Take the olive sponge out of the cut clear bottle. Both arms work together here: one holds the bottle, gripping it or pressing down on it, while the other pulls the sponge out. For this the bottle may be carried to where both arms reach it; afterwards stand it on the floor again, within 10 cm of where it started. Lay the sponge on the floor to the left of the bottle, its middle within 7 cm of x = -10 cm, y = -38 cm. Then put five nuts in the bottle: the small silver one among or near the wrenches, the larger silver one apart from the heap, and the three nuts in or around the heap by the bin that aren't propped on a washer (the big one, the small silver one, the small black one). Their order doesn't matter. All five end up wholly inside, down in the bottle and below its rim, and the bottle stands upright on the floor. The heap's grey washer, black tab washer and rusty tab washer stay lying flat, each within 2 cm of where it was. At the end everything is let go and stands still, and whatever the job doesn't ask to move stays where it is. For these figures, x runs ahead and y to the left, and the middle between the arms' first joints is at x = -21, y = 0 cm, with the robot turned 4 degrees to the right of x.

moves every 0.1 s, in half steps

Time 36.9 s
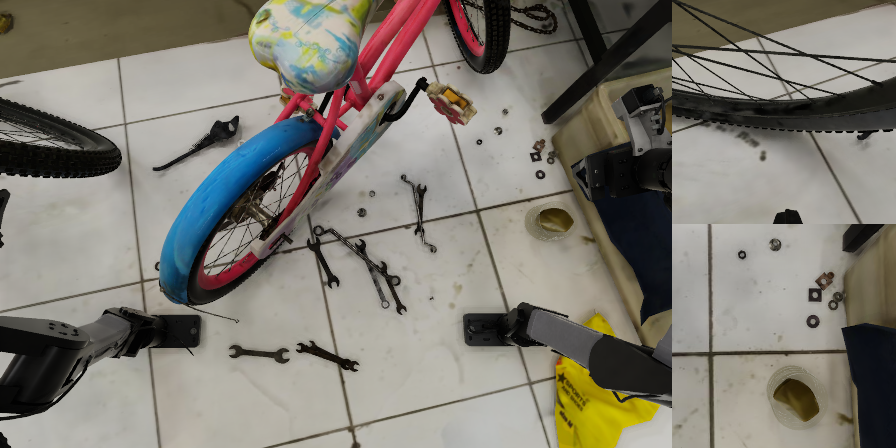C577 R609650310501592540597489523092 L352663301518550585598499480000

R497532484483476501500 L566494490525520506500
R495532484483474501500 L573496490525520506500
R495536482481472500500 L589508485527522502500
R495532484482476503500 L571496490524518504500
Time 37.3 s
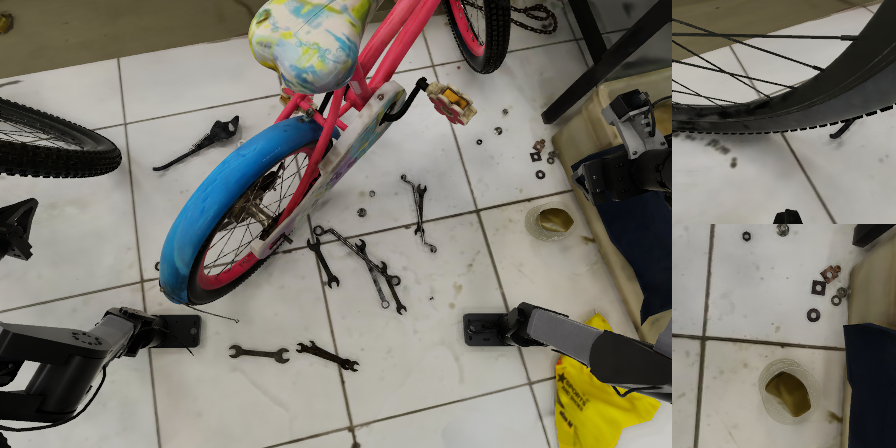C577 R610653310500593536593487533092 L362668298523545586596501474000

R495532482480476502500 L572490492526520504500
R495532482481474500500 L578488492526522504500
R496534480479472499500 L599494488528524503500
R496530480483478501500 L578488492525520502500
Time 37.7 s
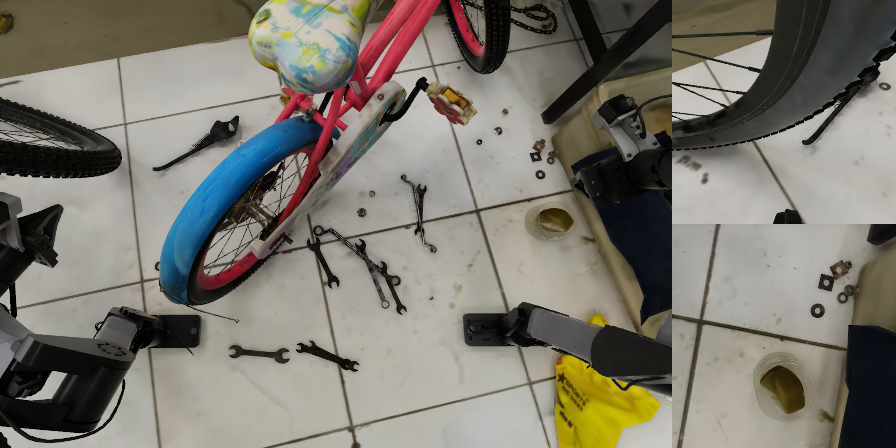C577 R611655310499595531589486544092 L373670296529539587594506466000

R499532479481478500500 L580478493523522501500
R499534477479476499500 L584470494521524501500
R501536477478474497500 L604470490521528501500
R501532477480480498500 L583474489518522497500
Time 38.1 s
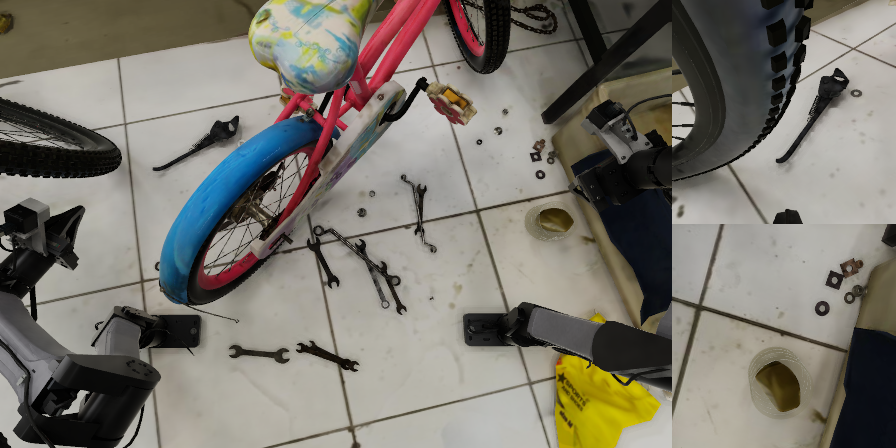C577 R611658310499596527584486553092 L384668296536535587589515457000

R504532476480478498500 L580462488513522494500
R504532476480476496500 L580454488507524492500
R506536475477474494500 L595444485505528491500
R504530476480480498500 L574446486505520491500
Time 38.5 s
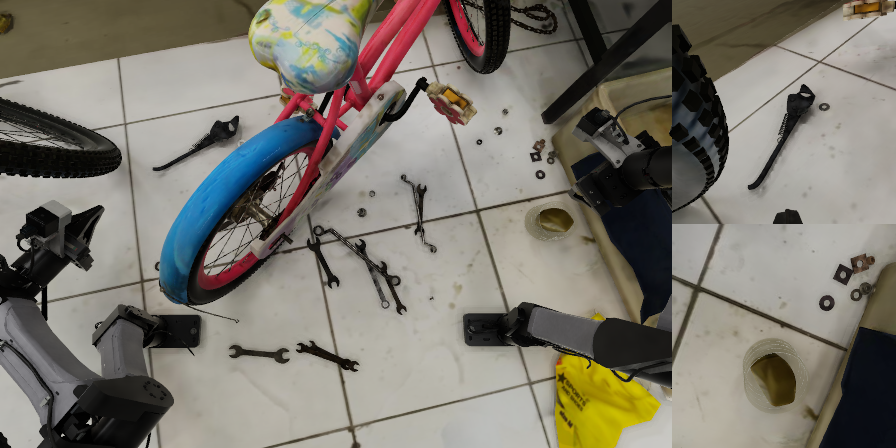C577 R612661309500597523578486561092 L395664295546533583583519447000

R506530477478480497500 L566436486501518492500
R504532474478478497500 L566432486496518492500
R505536472476474496500 L575424484494524494500
R503532472478478497500 L556444483492516493500
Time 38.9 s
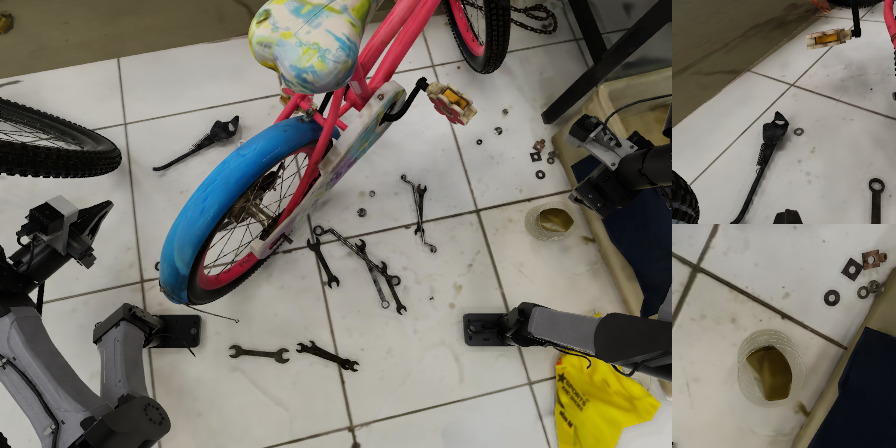C577 R613664308501598518571486569092 L404654295555532577575521438000

R504530474478478497500 L550446483489512494500
R504532474478476497500 L552442481487512496500
R505538472476474496500 L563426481487518500500
R502532473478480497500 L545442483490510499500
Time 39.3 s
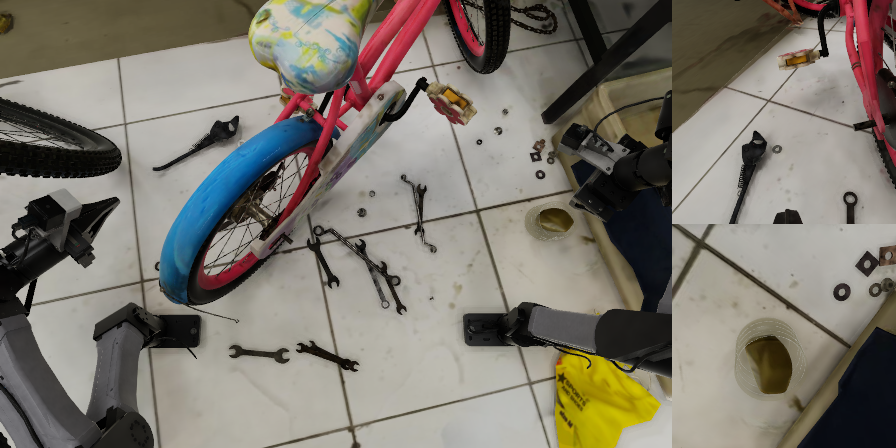C577 R615668307503599513564488576092 L413644293562534571568521430000

R504532476480478496500 L542446487486508498500
R505534478480476496500 L541450490480508496500
R505540478478472495500 L551430493482512498500
R505532485482478496500 L533446494485506499500
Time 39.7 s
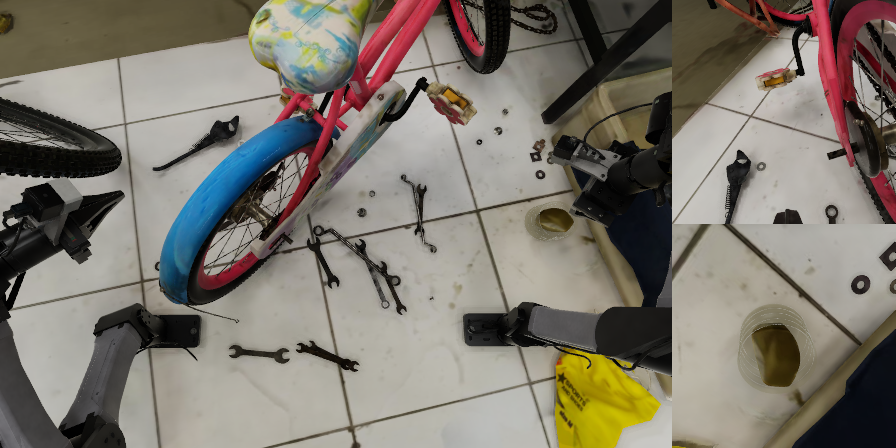C577 R616671305505600507556492582092 L420634293567537564562519424000

R507536485482478496500 L532452498484504499500
R507542485483476494500 L538452500484504499500
R508548484481474494500 L547440503484508499500
R507540485482478496500 L533452502487504500500
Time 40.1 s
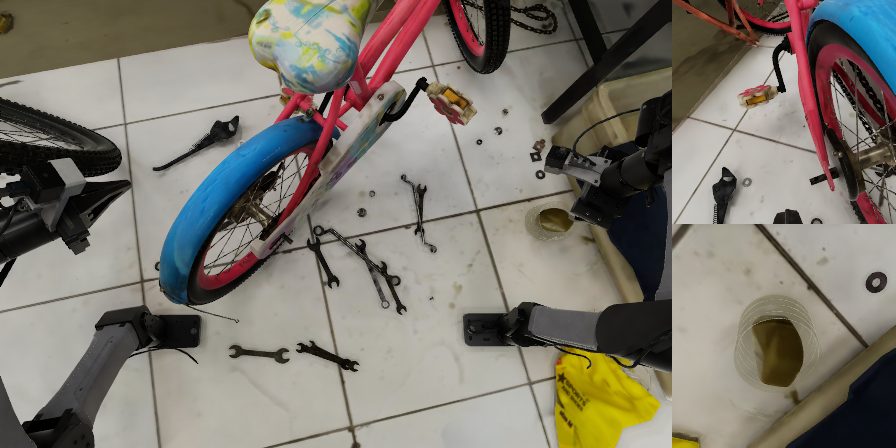C577 R617677304508600502549494587092 L427625294571540557556516419000

R506540489486482498500 L525462502487500500500
R503542490488484498500 L525474502489498501500
R502544488488486498500 L528472499492500499500
R502538488490488499500 L523472499494498500500
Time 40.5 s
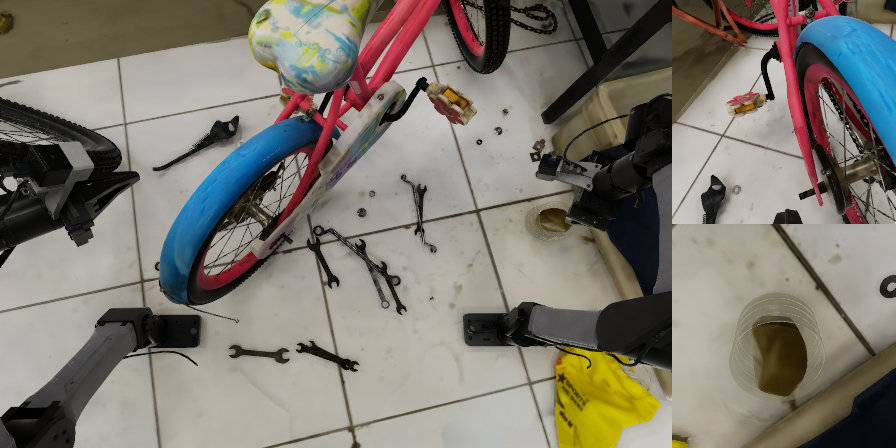C577 R618682304509600500544496590092 L432621295573543553554512417000

R501532490492490499500 L516472503
R501526490492492499500 L512474502498498499500
R499524489491492501500 L510476501
R500522487491492501500 L510476501
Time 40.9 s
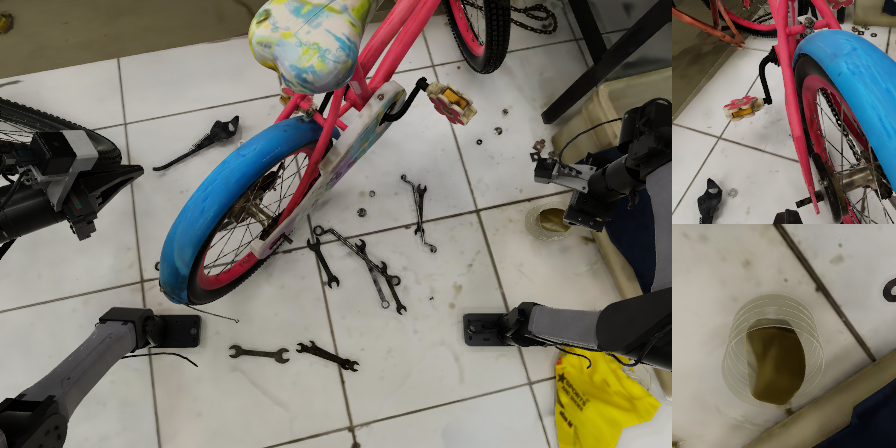C577 R618685304510599500541496591092 L434619297573544552554510416000

R498524487489492501500 L511476497500500500500
R499524485489492501500 L511476499
R499520485489494501500 L507476498
R499516485489496501500 L504482493
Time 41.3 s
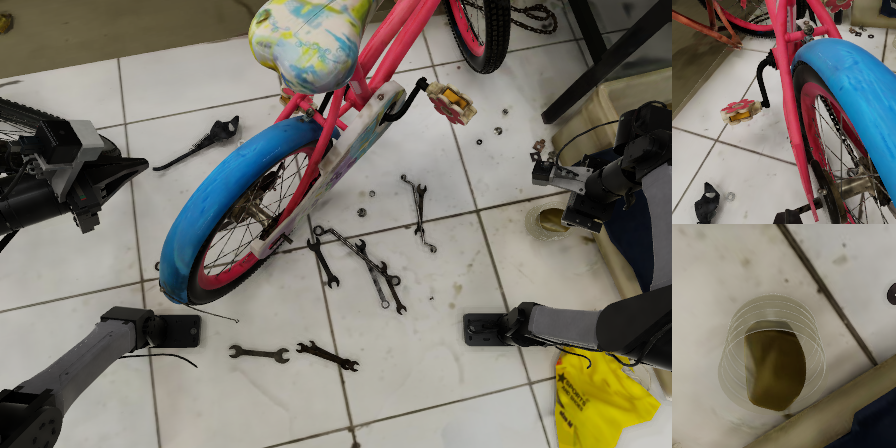C577 R619687304511599500540496592092 L436618298573545551553509416000

R496512486491496503500 L501488492
R497512484489496503500 L501490492
R497512484489496503500 L501488492
R495512484489496503500 L501488492
R495512484489496503500 L501488492
R495512484489496503500 L501488492
R497512484489496503500 L501488492
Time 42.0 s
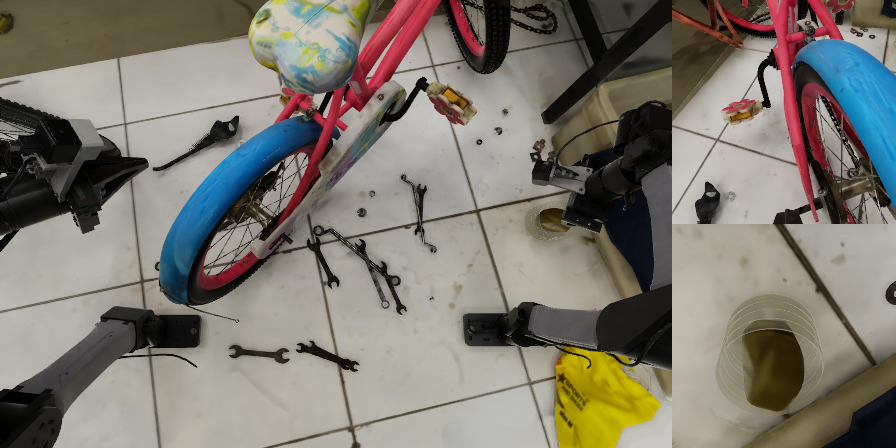C577 R619687305511599500540496592092 L436617298573545552554509416000

R497512484489496503500 L501490492
R497510484491496503500 L500494494
R495508484491498503500 L499498496
R495506484491498503500 L499498496
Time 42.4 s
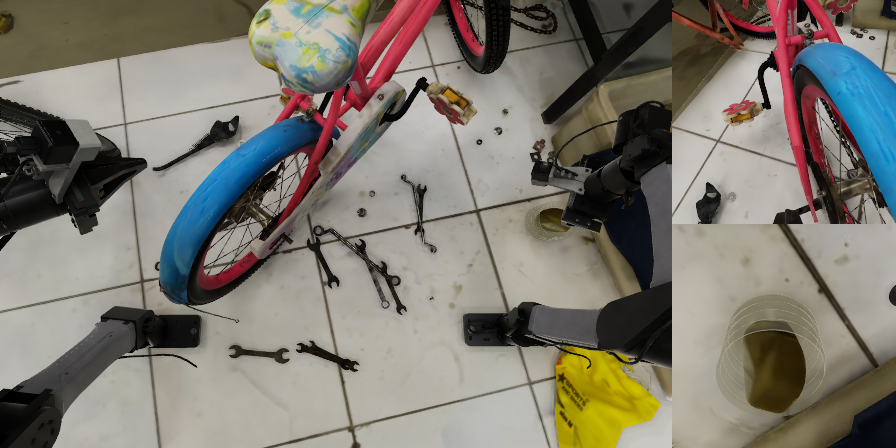C577 R619687305511599499539497592092 L436617298573545552554509416000

R494506485493498502500
R495506484493498502500
R495506484493498502500
R496504486493498502500
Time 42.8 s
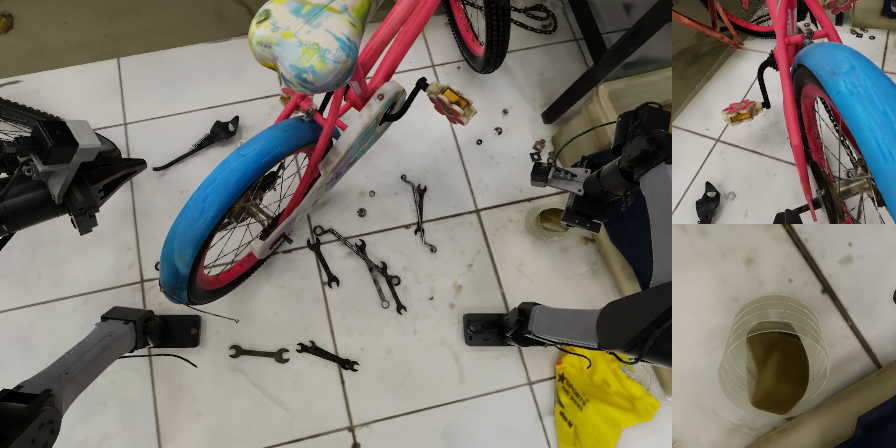C577 R619688304511599498539497592092 L436617297573545552554509416000

R497502489493498502500
R497502489493498502500
R497502489493498502500
R497502489493498502500
R497502489493498502500
R496502488493498502500
R496502488495498503500
R497500489
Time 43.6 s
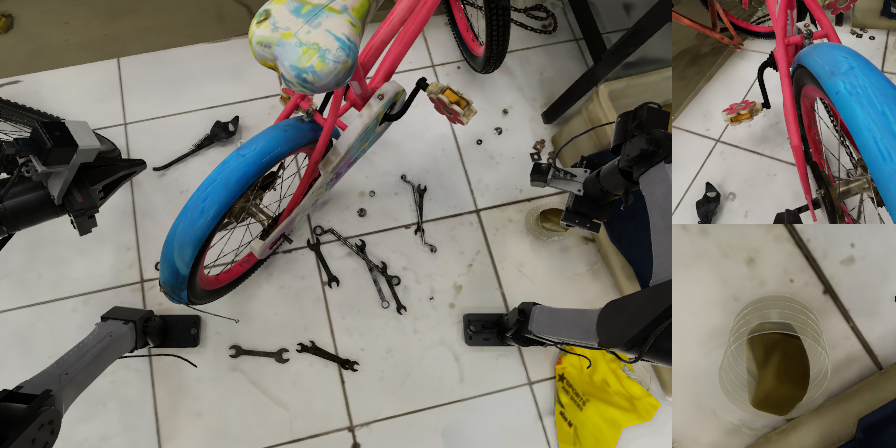C577 R619688304511599498538498592092 L436616297573545552554509416000

R497500489
R496500488
R495500490
R490508492 L525486506500504500500
R483514494 L551472512498506499500
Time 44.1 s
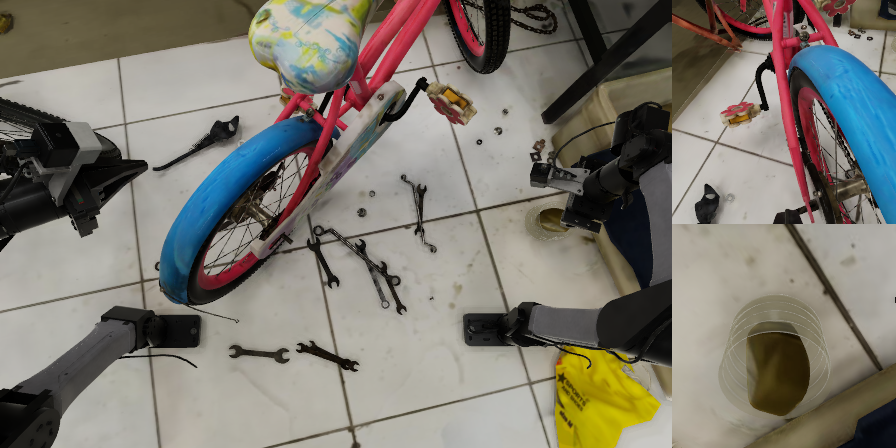C577 R619688304511599498538498593092 L438615296574545551552510415000

R480522498 L570462523496508499500
R484520499 L546476532
R485522506 L549488537494494500500
R486522510500506500500 L559494538494492500500
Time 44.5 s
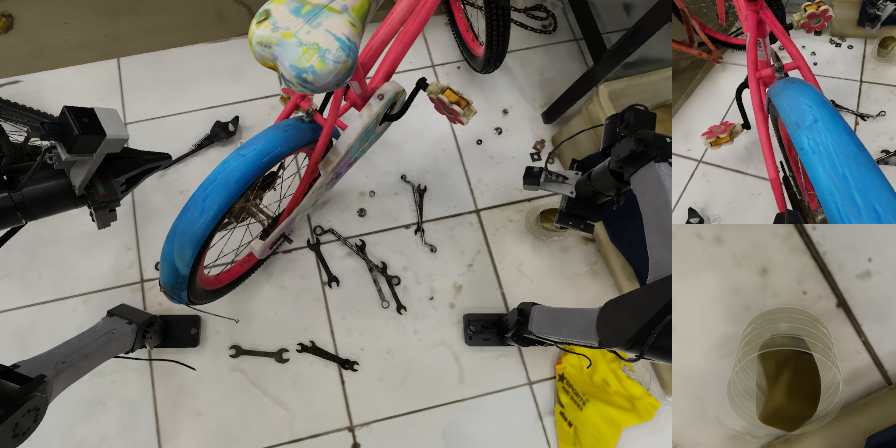C577 R616691304510599495535501594092 L448611297576546545547507412000

R481526513501506498500 L579480530497496497500
R486522510503506499500 L555476533503494497500
R489522509503508499500 L556482535504490495500
R491524510503508499500 L568490531504490495500
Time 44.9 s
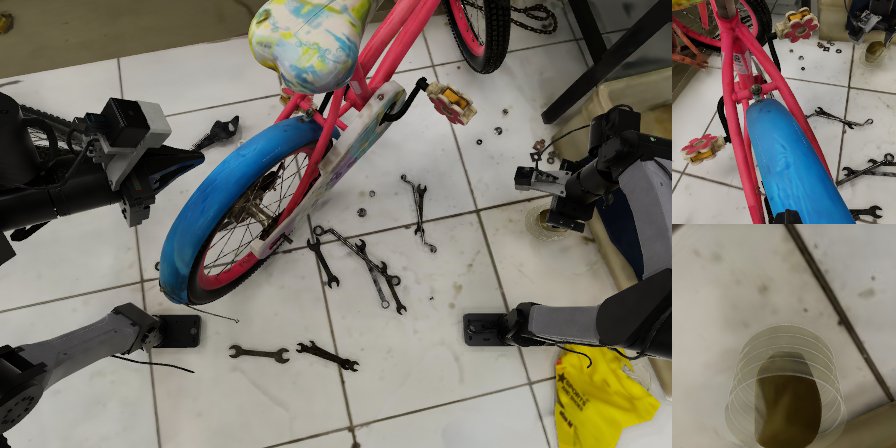C577 R614694305510599495535501594092 L459609296577547542545505411000

R488528511503508499500 L589490525504492495500
R489524507502508501500 L566488530504490495500
R493526508503508499500 L563492531506486494500
R495528509504508499500 L568496522507486492500
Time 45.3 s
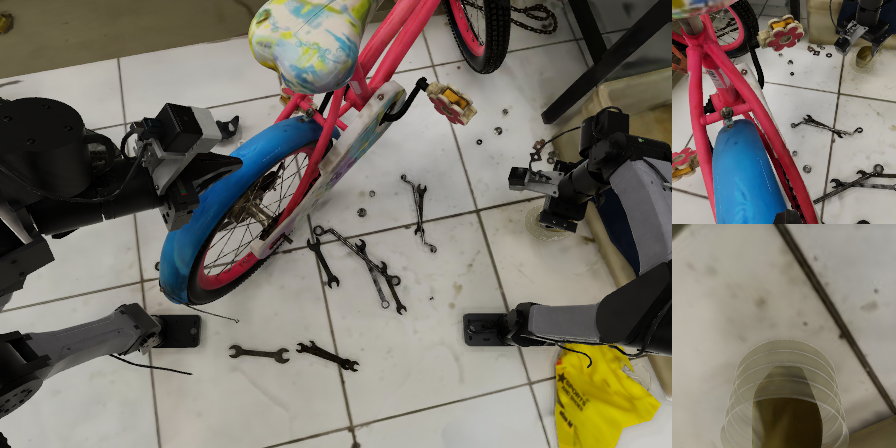C577 R613697305510599495536501593092 L470609295578548541544504410000

R493534508503506499500 L587500510507488492500
R494526506502506501500 L570506519504488493500
R498526508504506499500 L568522524503484497500
R498526506504506499500 L572532519503482497500
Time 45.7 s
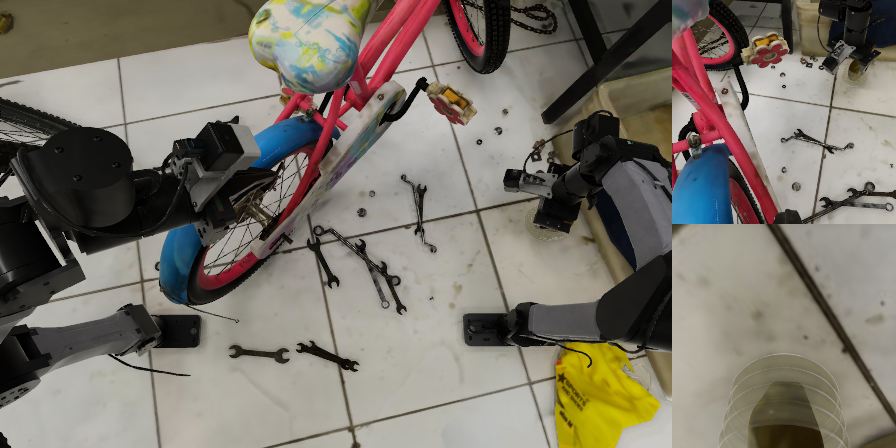C577 R612701306510599495536501593092 L480609291579546542545505411000

R499532504503506499500 L586536507504484495500
R498524506502506501500 L570530512504486495500
R499526508504506501500 L566532517504484495500
R498528506504506499500 L568534510506482494500
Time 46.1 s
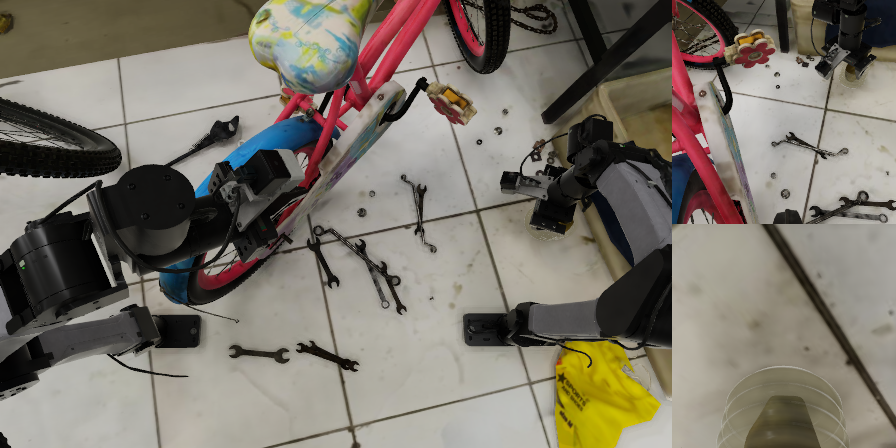C577 R612705306510599495536501593092 L489614287578546543547505412000

R499534504503506499500 L581544497506484494500
R499526504503506499500 L566538505504486495500
R500524506504506499500 L562542510504482493500
R500520506504506499500 L562542504505480491500
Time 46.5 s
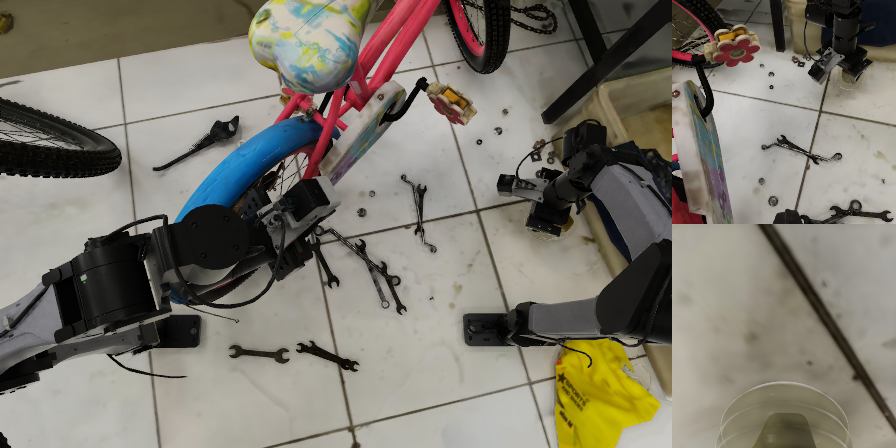C577 R612708306510599495536501593092 L497621283576546546549506413000

R499524504502506501500 L573552490504482493500
R499518504502506501500 L559540498504486493500
R499516504502506501500 L558546504504482493500
R499514502502506501500 L557552500504482493500
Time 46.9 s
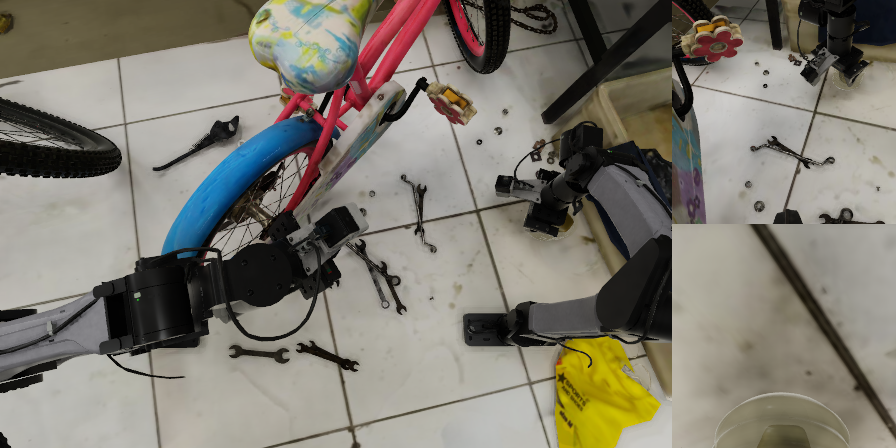C577 R612710306510599495536501593092 L505627278575545548551506414000

R499514502502506501500 L570562487504482493500
R498512499 L558552496504484493500
R503510499 L555556499504482493500
R505508497 L551554498503482490500
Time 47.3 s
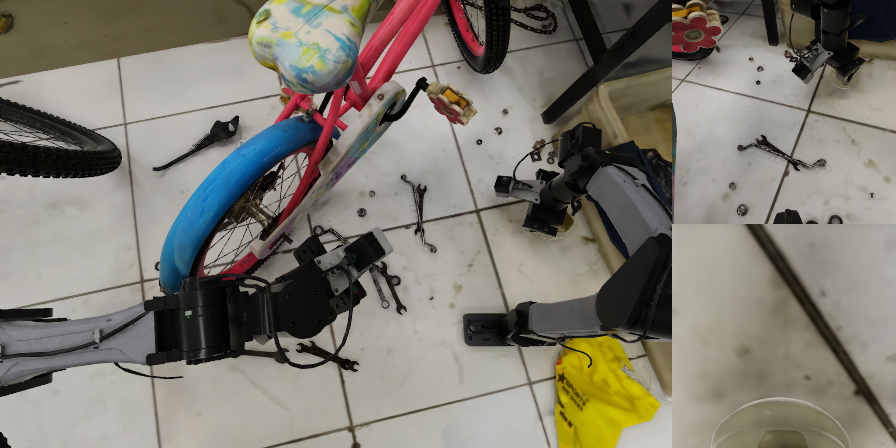C577 R612711306510599495536501593092 L512635274574545551554506416000

R508506496 L561564486503482490500
R508506496 L551558493502486494500
R515506494 L548564495504484495500
R520506492 L546564494502482492500
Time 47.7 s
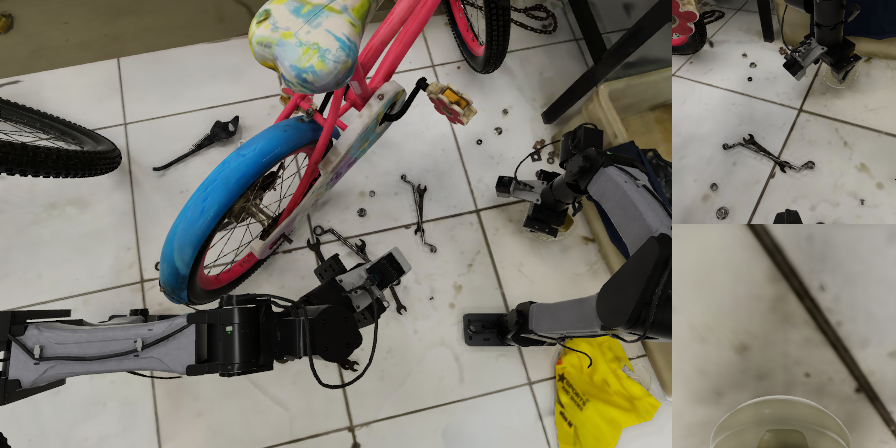C577 R613712306510599495537501593092 L519642269572544553557506418000

R523506489 L554574484502482492500
R517504493 L544566489502486494500
R520504492 L540572492504484495500
R524502491 L538572494504482493500
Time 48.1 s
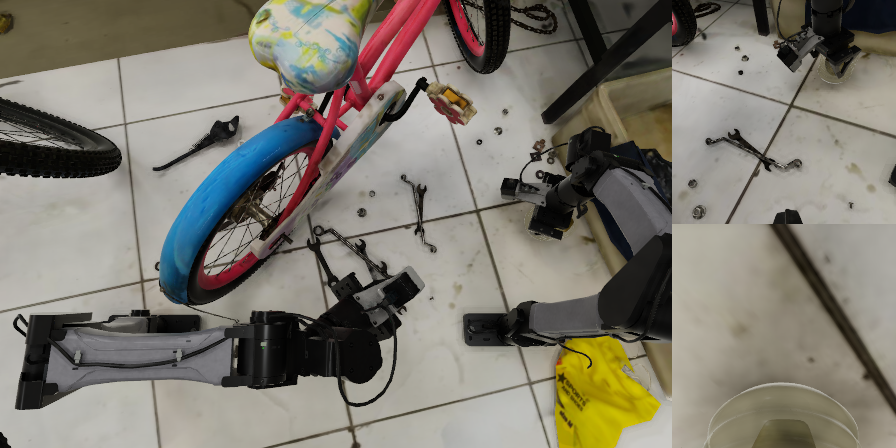C577 R616712304510599494538502593092 L525651265571543555559505420000

R529502488 L542576487502482492500
R524500491 L535574490502486494500
R521500494 L527568494503486497500
R516500495 L521558501504486495500
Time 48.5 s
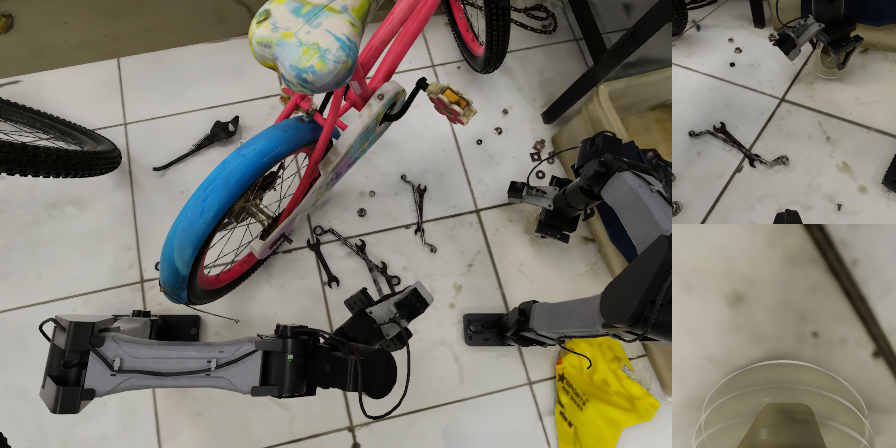C577 R619713303509599494538502592092 L530659261570543557562504422000

R516498497 L521554499504486495500
R514498496 L517556499503488497500
R511498497 L514556502503488497500
R511498497 L511550506503488499500
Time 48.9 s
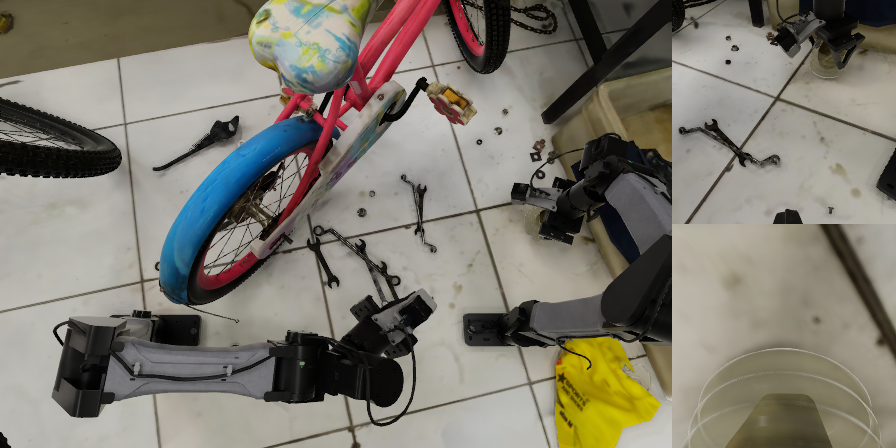C577 R621713302509599494538502593092 L532663259570541559564503423000

R509498497 L509548505504488499500
R509496499 L509548505504490499500
R509496499 L510546503504490499500
R509496499 L510546503504490499500
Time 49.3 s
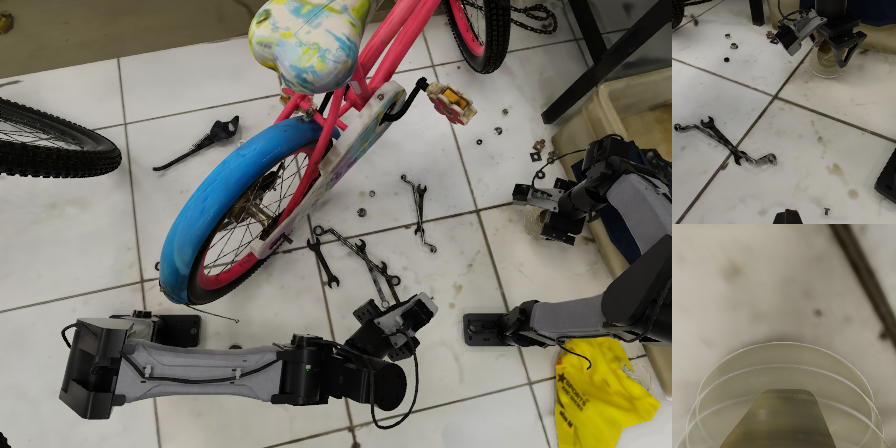C577 R622713302509599494537503593092 L533665257569541560565502424000

R507496498 L506544506504492501500
R506496500 L503540509504492501500
R504496499 L501534511504492501500
R504496499 L501534511504492501500
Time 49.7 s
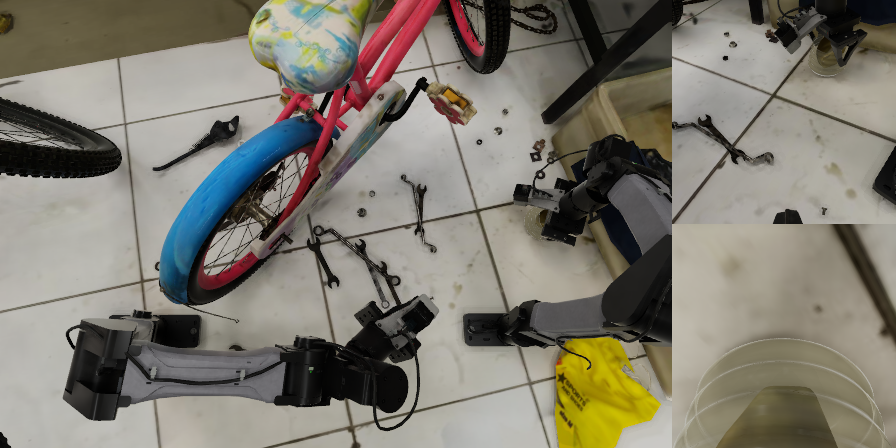C577 R622713301509599494537503593092 L534666257569540560565501424000

R504496499 L500534513504492501500
R504496499 L501534511506492502500
R504496499 L501534511506492502500
R504496501 L501536511505494504500
R503494503 L501536511505494504500
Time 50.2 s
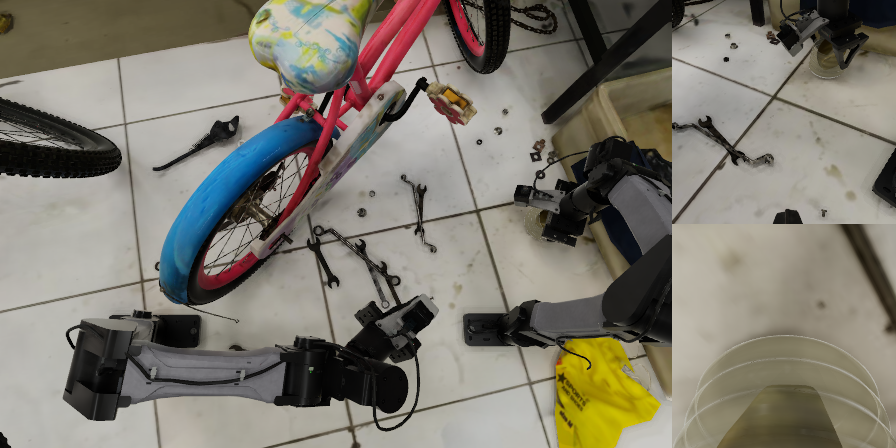C577 R623714301509599494538502593092 L534666257569540560565501424000

R501494503 L501538511505494504500
R501494503 L501536511505494504500
R499494502 L501536511505494504500
R501494503 L501538511505494504500
R501494503 L501538511505494504500
R499494502 L501538511505494504500
R499494502 L499538510505494504500
R499494502 L499538510505494504500
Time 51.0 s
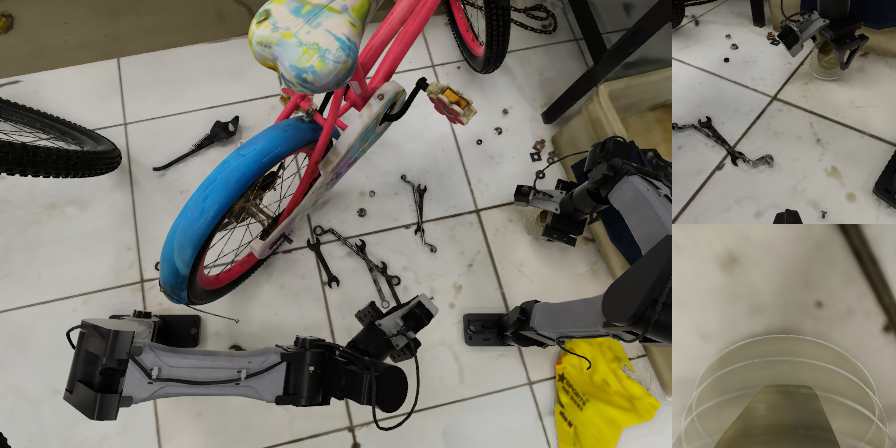C577 R623714301509599494538502593092 L534667257569540561566501425000

R499494502 L499534510504494506500
R499494502 L501524509503494503500
R501494503 L501520509504494501500
L501518509
